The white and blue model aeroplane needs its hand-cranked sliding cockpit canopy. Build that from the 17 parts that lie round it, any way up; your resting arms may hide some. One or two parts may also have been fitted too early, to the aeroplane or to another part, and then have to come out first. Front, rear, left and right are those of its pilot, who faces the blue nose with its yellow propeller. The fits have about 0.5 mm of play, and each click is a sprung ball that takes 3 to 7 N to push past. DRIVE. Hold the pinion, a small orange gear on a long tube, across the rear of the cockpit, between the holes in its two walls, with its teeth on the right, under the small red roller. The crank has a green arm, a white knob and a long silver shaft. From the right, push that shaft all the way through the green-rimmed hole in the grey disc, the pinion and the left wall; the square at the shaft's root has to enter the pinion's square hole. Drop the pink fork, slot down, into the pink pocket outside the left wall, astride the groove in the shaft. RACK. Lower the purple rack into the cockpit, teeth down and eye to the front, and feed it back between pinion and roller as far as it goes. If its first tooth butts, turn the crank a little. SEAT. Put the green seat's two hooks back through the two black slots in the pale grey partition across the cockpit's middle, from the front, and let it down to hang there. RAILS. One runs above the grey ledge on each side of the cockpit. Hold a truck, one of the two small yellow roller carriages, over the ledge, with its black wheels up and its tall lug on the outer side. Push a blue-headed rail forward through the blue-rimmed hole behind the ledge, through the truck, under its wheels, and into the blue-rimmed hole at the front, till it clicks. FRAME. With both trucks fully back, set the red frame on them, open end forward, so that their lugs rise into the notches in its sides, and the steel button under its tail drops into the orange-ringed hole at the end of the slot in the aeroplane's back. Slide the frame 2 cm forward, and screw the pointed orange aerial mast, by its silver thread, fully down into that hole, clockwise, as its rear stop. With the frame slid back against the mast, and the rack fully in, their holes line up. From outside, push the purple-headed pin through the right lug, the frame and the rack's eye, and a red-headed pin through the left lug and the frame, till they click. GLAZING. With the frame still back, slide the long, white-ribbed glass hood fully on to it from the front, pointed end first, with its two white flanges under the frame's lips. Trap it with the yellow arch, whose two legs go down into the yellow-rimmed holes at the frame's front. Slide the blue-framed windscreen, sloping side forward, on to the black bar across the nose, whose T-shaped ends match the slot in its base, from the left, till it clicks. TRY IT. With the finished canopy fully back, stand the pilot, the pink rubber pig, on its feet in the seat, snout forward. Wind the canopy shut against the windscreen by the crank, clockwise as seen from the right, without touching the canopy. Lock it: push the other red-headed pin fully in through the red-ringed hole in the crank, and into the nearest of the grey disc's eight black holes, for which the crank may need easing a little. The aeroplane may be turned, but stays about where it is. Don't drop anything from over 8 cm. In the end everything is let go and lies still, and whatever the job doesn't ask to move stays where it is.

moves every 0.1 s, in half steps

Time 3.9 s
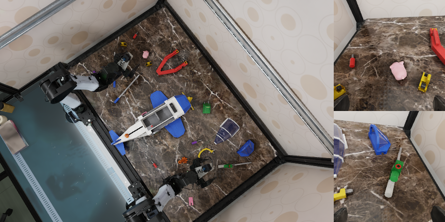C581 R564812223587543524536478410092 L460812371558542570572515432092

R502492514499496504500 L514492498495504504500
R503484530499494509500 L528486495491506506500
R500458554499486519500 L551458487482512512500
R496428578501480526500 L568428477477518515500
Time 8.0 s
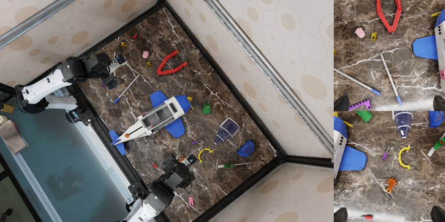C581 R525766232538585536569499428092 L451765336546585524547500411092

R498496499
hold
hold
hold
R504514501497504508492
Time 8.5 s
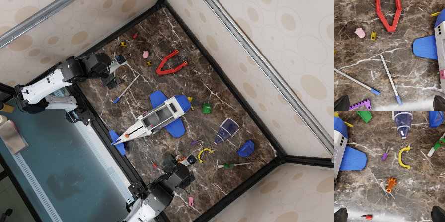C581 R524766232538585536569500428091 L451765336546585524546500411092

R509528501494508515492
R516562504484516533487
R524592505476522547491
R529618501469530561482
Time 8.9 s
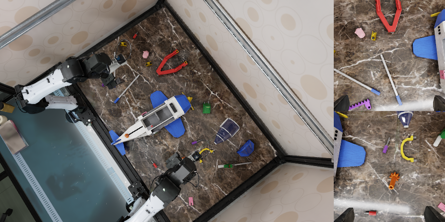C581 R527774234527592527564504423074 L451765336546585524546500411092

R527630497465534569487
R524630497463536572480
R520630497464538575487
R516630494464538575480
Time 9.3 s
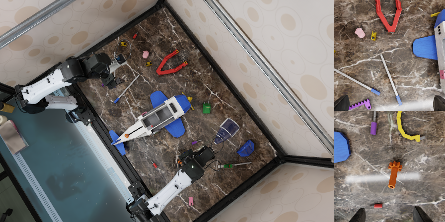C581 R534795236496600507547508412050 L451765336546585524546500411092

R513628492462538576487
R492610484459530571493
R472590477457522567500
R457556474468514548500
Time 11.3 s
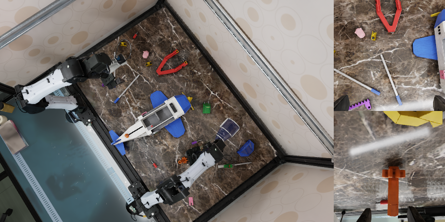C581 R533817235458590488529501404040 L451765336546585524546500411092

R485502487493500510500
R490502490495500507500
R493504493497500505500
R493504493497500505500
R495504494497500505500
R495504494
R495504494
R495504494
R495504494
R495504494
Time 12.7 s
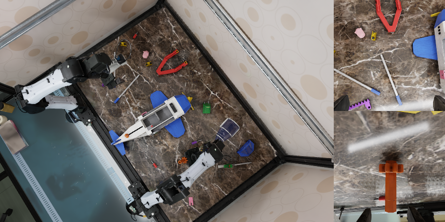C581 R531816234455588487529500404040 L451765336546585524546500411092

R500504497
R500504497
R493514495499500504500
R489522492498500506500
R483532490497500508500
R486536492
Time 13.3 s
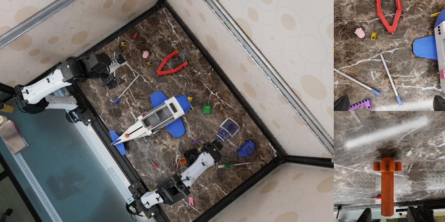C581 R528819232452586484529498404040 L451765336546585524546500411092

R490538497502500504500
R494532501
R501526506
R501524506
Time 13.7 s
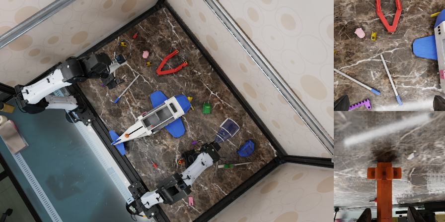C581 R526823230450585483528498404040 L451765336546585524546500411092

R498524506
R498522506
R498520506
R500518507
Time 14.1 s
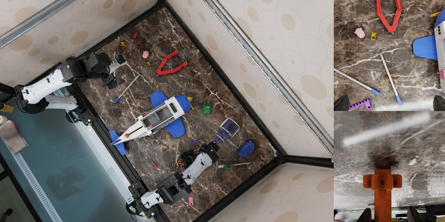C581 R525825230449585483528498404040 L451765336546585524546500411092

R503514507
R506508509
R507504510
R506502509
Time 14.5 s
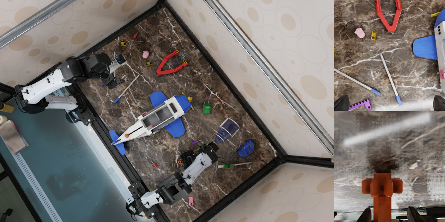C581 R525826230450585484528498404040 L451765336546585524546500411092

R504502508
R504502508
R504502508
R504502508
R504502508
R504502505
R504500505
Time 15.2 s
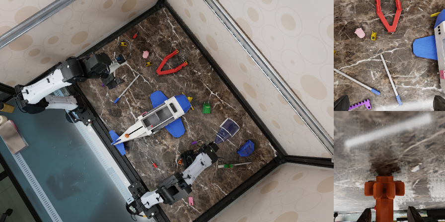C581 R525827230450585485528499404040 L451765336546585524546500411092

hold
hold
hold
R502498501500500500460
R502498501500500500460
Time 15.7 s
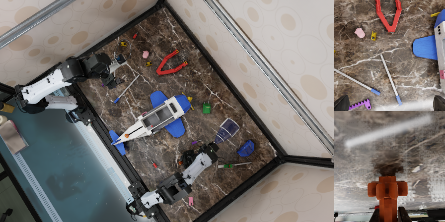C581 R525827230450585485528499404018 L451765336546585524546500411092

R502498501500500500481
R502498501500500500485
R502498501500500500485
R502498501500500500485
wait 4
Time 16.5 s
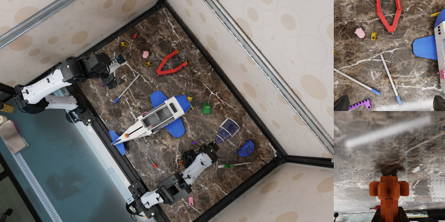C581 R526827231451586485528500404016 L451765336546585524546500411092

hold
hold
hold
R498490499
R498480499
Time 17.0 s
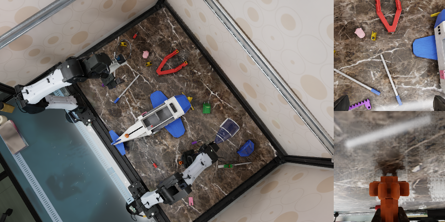C581 R526826231450586485528500404016 L451765336546585524546500411092

R494456501496498495490
R489436502493498490490
R470422511480492466490
R457414519470488442490
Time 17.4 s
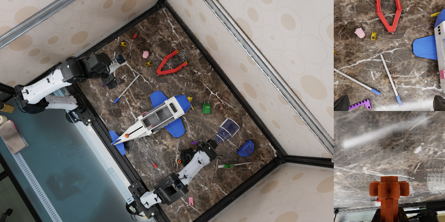C581 R523819233456588480531494405016 L451765336546585524546500411092

R449416523474490420490
R450430518479498409490
R465462514491508403490
R481488526505514397490
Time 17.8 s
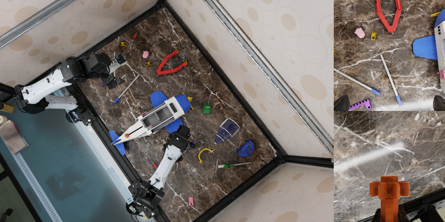C581 R510809238495595469534472410016 L451765336546585524546500411092

R486528540521516395490
R490552555534516394490
R490566559555518399490
R489566566575518406490
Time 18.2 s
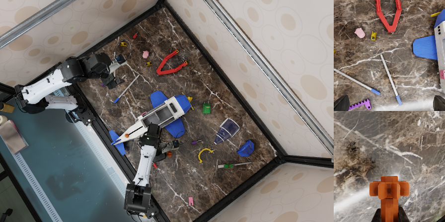C581 R501820240536590475523465409016 L451765336546585524546500411092

R490558559587518420490
R490550562595518433490
R504534560578516453490
R514522557562516468490
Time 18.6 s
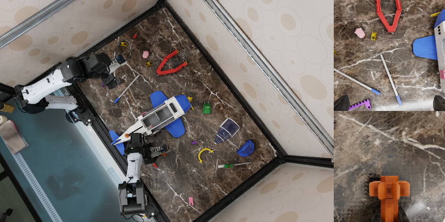C581 R496831243559581498515487402016 L451765336546585524546500411092

R520508551545514478490
R518510533529510484490
R517506517519506487490
R516500512517506487490
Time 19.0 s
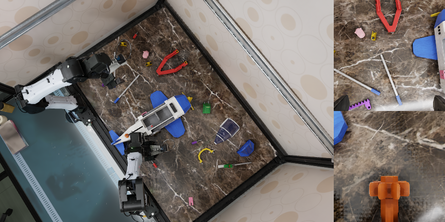C581 R497833247561579505512497401016 L451765336546585524546500411092

R516496509514504488490
R515494506511504488490
R515494503508504489490
R516494502508504489490
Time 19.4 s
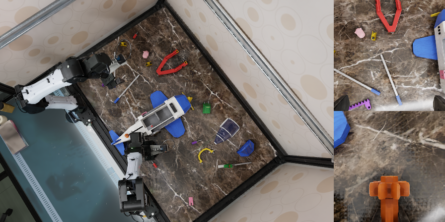C581 R497833248561579506511499401016 L451765336546585524546500411092

R516494502508504489490
R516494502508504489490
R514494500508504489490
R514494500508504489490
R513494502507502490490
R510494503507502490490
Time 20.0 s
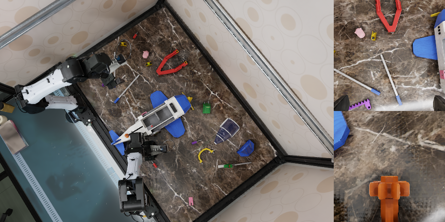C581 R497833248562578507511500401016 L451765336546585524546500411092

R510496503506502492490
R510496503506502492490
R509496501506502492490
R510496500506502492490
R510496500505502493490
R510496500505502493490
R509496501505502493490
R509496501505502493490
R509496501505502493490
R509496501505502493490
R509496501505502493490
R509496501505502493490
R507496500505502493490
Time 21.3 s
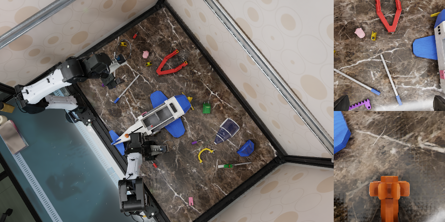C581 R498833248564577507510501401016 L451765336546585524546500411092

R504498501503502495490
R503498502
R503504502
R502508501
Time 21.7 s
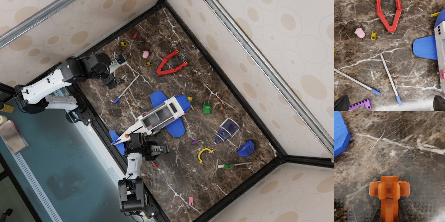C581 R499833248565576508510502400016 L451765336546585524546500411092

R502514501
R500516500
R502512501
R498510499
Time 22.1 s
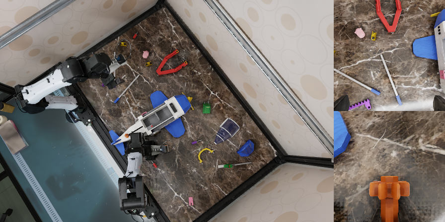C581 R499834248566575508510502400016 L451765336546585524546500411092

R497510498
R495510497
R500500500500500500490
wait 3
R500500500500500500516
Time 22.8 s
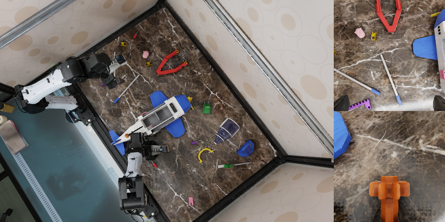C581 R499834248566574508509503400016 L451765336546585524546500411092

R500500500500500500516
R500500500500500500514
hold
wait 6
R494494498 L508508486500502500500
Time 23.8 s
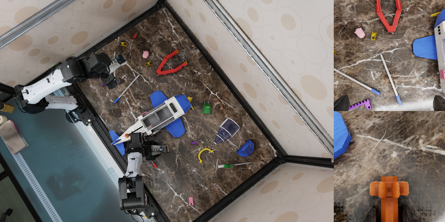C581 R499834248566574508509503400030 L451765336546585524546500411092

R488490499 L514516470499504502500
R478478496 L529534439498508506492
R470464498 L538552419497508510492
R468442497502496501500 L548566402498506513487
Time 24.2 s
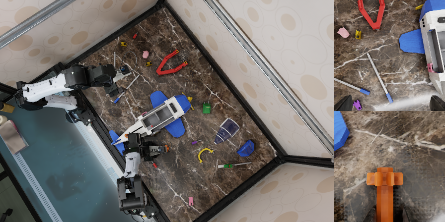C581 R496833247567574507510500401030 L456768323547587517537499407083

R473422493503496502500 L557576396497504515491
R510400473501484506500 L563582395498500516491
R542388459497474508500 L563582395498500516500
R568384446493464510500 L564580393500498514490
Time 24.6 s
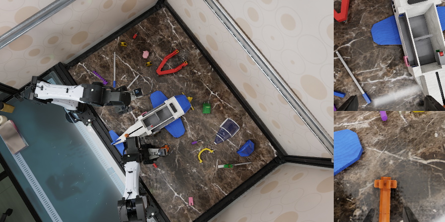C581 R499816244565574515515507401030 L465780303539592511527500404071

R579396434484460508500 L564576393498500513492
R573408436477450508500 L566570390497500510487
R565412443476444510500 L573562388497502508491
R562410451477440511500 L574562383497504508491
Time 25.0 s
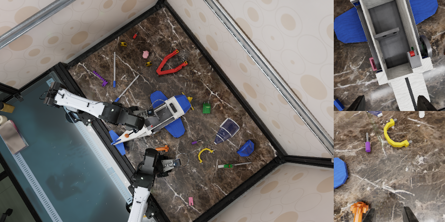C581 R515800231561577517525502403030 L475792283531595507521500402056

R560396464483436513500 L571566381499506509495
R560388472489432512500 L566570380497508510489
R557388475492430511500 L562572379496508512491
R544400483495430511500 L560574378494510515491
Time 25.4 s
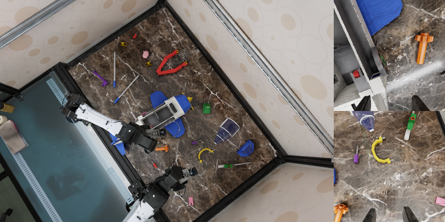C581 R530783221554582521540497408030 L487802262527596503514500401044

R535414493497432510500 L559576377496510516500
R516436504501440508500 L541584409497508518500
R507448510504450505500 L521590439502506518500
R494462518506460502500 L502578480503502517500
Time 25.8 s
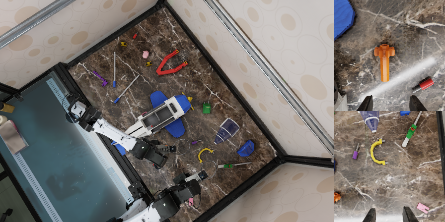C581 R536775216544586527557496418030 L495813245523597499508497400040

R490472520509470501500 L501560496503498512500
R490476520511480498500 L499542504503498507500
R495476521512486497500 L499534504504498505500
R499474522512488494500 L498532506504498505500
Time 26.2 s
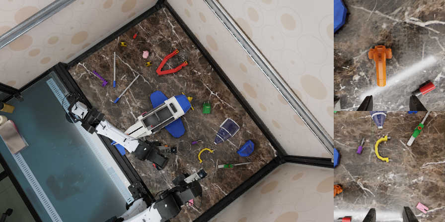C581 R535775217540587529562497422030 L496816244522597498508497400040

R500474520512490494500 L494532508504498508500
R500474520512490494500 L493532510504498508500
R500474520512492494500 L493532510504498508500
R500474520512492494500 L493534510504498508500
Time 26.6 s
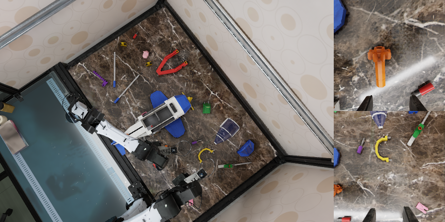C581 R535775217540587529563497422030 L496816244523597498508496400040

R500474520513492495500 L490534510506498509500
R502474518513492495500 L490534510506498509500
R502474518512492494500 L490534510506498509500
R500474520512492494500 L492534511506498509500
R502474518512492494500 L492534511506498509500
R502474518512492494500 L490534510506498509500
R502474518512492494500 L490534510506498509500
R502474518512492494500 L490534510506498509500
R502474518512492494500 L491534513506498509500
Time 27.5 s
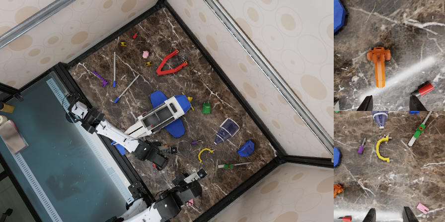C581 R534775217540587530563497422030 L496816244523597498508496400040

R503474517512494494500 L491534513506498509500
R503476517512494494500 L490530510506498509500
R504476515510494493500 L490526510504498508500
R504476515510494493500 L490526510504498508500
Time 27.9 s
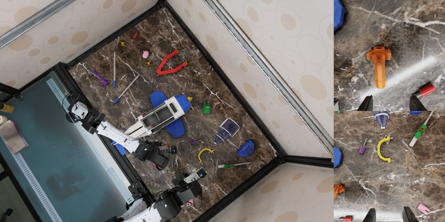C581 R534775217540587530564498423030 L496817244522598498508497400040

R504476515509494494500 L490524510504498508500
R504476515509494494500 L491524509504498508500
R504476515510494493500 L491524509504498508500
R502478514509494494500 L491524509504498508500
R502480514509496494500 L491522509505498506500
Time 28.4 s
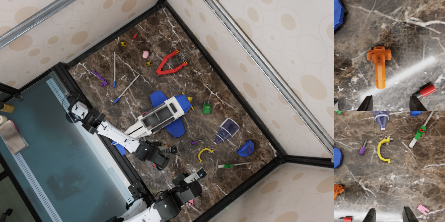C581 R534774217540586531564498423030 L496818244522598499508497400040

R502480514509496494500 L491522509505498506500
R502480514509496494500 L491518509504498505500
R503480512509496494500 L491516509504498505500
R503480512509496494500 L491514509504498505500
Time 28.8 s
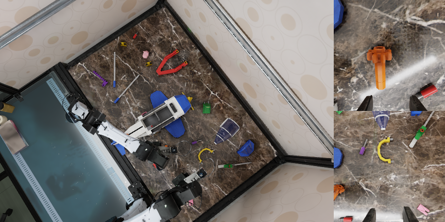C581 R534774218540586531564498423030 L496818244521598499508497400040

R503480512509496494500 L491514509504498505500
R503480512509496494500 L491514509504500505500
R503480512509496494500 L491514509504500505500
R505480511509496494500 L491514509504500505500
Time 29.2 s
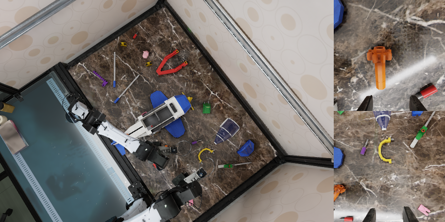C581 R534774218540586531564499423030 L496818244521598499508497400040

R505480511507496493500 L491514509504500505500
R505480511507496493500 L491514509504500505500
R506480509507496493500 L490520510505500506500
R506480509507496493500 L487522511505500506500
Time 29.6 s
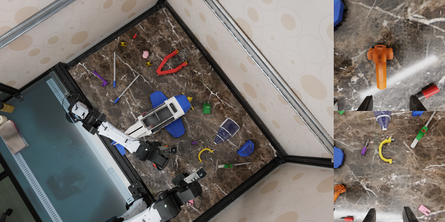C581 R534774218539586532564499423030 L495820244520598500508498400040

R505480511507496493500 L489522512505500506500
R506480509507498493500 L493516510504498505500
R506480509507498493500 L498508506
R506480509507498493500 L499504504
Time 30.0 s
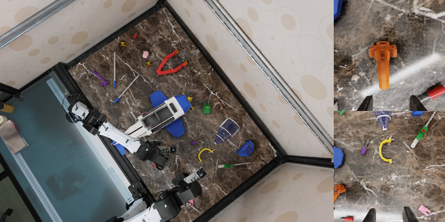C581 R534774218539586532564499424030 L494822245518598501508499400040

R506480509507498493500 L502502504
R506480509507498493500 L502500504
R504482508506498495500 L502500504
R503486507505498496500 L502500504
